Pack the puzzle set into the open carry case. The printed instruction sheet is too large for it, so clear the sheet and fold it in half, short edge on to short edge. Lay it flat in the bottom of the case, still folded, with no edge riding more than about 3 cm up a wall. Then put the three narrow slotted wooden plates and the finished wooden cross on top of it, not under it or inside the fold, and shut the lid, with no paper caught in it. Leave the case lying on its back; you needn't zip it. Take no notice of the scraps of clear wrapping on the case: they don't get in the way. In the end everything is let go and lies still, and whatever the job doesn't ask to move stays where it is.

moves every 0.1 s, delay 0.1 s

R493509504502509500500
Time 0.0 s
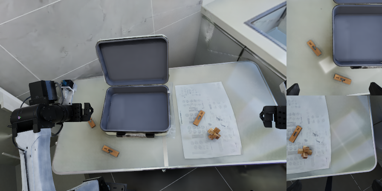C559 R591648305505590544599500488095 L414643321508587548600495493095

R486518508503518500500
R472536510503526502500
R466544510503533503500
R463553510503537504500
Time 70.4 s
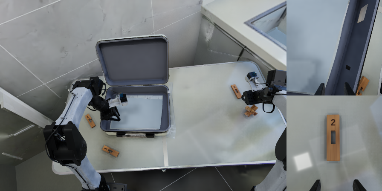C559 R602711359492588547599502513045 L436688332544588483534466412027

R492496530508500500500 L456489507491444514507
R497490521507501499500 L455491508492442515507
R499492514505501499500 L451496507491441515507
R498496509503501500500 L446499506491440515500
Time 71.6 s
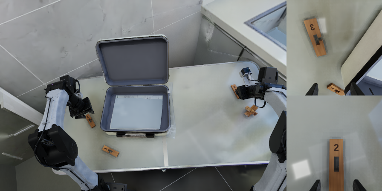C559 R600710367492584553599501513045 L397690339508600501585493551045

L468558512504489506500
L482557501500495503500
L491536500
L492517504502499503500
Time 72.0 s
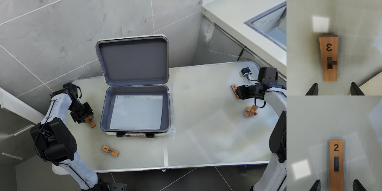C559 R600710367492584553599501513045 L392707338507600499581495559045

L491505508504499503500
L492504506503499503500
L493504503502499503500
L494504502
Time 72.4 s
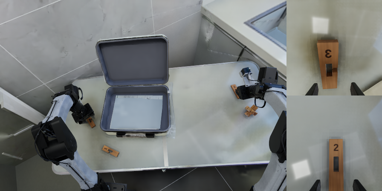C559 R600710367493584553599501513045 L391708340506600502581494559045

L495504500
L496502499
L497501500
L498500499
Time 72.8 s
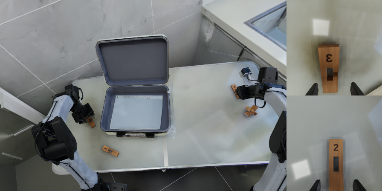C559 R600710367493584553599501513045 L391708340504600503581495559045

hold
hold
hold
hold
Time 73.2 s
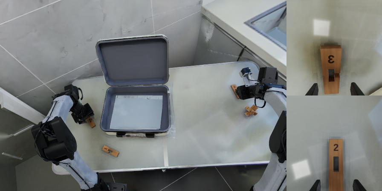C559 R600710367493584553599501513045 L390709340503600503581496559045

hold
R500510503501500500500 L501502497
R500521507502500499500 L502505494501501500500
R499525507 L502508493
R498525503 L501507496
R497519498499500500500 L499503502503501501500
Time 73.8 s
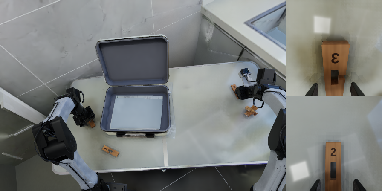C559 R601715369493584555599500512045 L391714336505600499580497560045

R496513497 L499500504504501501500
R496509497 L499499504503501501500
R495508496 L499499503503501501500
R495508495 L499499503
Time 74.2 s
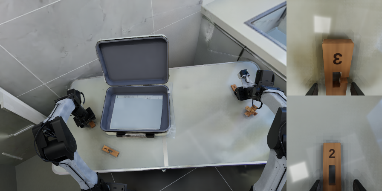C559 R601717370494583555599499512045 L391714336505600499580497560045

R495509494 L499499503
R495509494 L499499503
R495509494 L499499503
R496507495 L499499503
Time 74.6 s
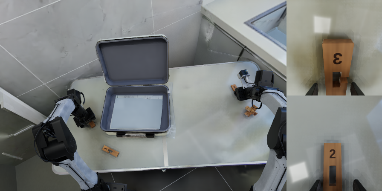C559 R600718369494584555599499513045 L391714336504600500580497560045

R498504497 L499499503
L499499503
L500499503
L499499503
